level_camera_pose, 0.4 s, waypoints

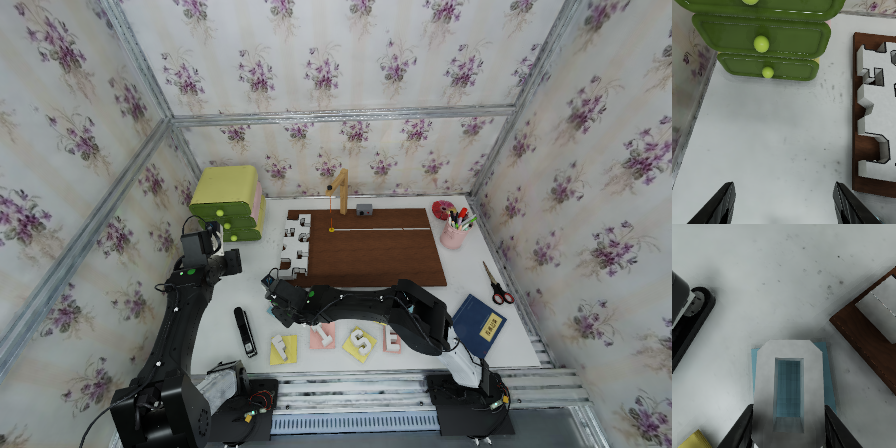R -176 813 350, -48 80 37, 61 0 79, 42. L -335 680 441, -12 71 70, 99 0 16, 67. Camera 866, -1 77 64, 100 2 0
R456703338452580537561500579042 L416670360488571570599500516067

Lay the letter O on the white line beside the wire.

R456697338449577539561501579035 L416670360489571570599500516068
